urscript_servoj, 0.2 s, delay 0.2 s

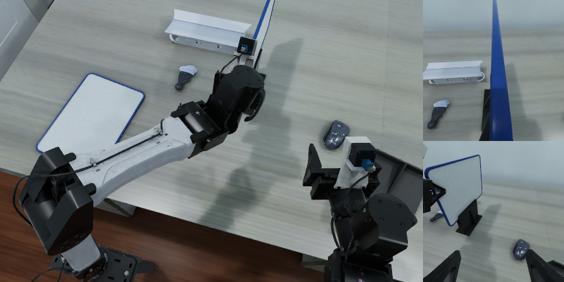R joints 2 48 36 -2 -13 -6, 327 -203 272, 94 25 -23, 26 -96 4, 76. L joints -36 105 82 -2 -30 -14, 484 1 247, 93 -6 -37, -6 -100 0, 6. Camera 60 -33 807, 38 10 -92, 26 -96 0
servoj([0.0284, 0.8351, 0.6310, -0.0355, -0.2234, -0.0994]) # right
rq_move(49) # right
servoj([-0.6282, 1.8262, 1.4327, -0.0425, -0.5265, -0.2422]) # left
rq_move(239) # left

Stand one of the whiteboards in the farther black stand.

servoj([-0.2456, 1.1057, 0.8855, -0.3581, -0.5442, -0.5786]) # right
rq_move(72) # right
servoj([-0.6214, 1.8585, 1.4045, -0.0049, -0.5194, -0.2497]) # left
rq_move(255) # left
